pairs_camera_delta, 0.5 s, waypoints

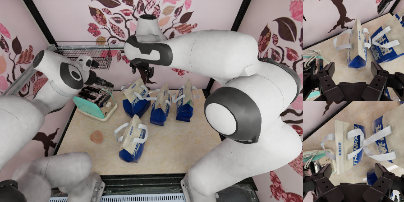R -65 -148 794, -16 56 81, 84 50 -19, 85. L -249 -94 746, 40 15 90, 85 31 -43, 72. Camera 881, -1 -65 -76

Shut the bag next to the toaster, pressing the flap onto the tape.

R: position x=+0 y=-1 z=+1 rotation rx=+0.5 ry=-0.3 rz=+0.4 grip=+1 | L: position x=-11 y=+12 z=-6 rotation rx=-0.8 ry=-0.5 rz=+0.3
